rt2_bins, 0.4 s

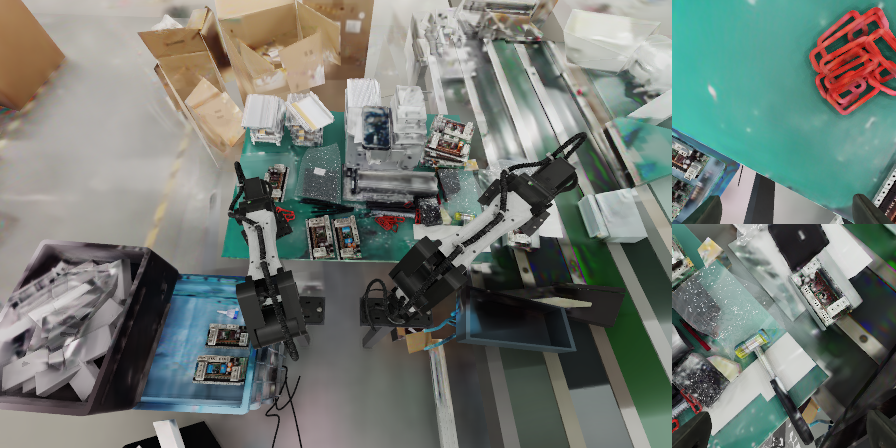R 215 -410 240, 41 -38 -83, -68 -74 0, 94. L 192 220 81, 20 9 -98, 54 -84 3, 77. Camera -185 36 905, 46 -1 -89, 2 -100 2

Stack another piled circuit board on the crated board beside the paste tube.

0 128 128 128 128 128 128 0 154 44 130 128 126 64 46
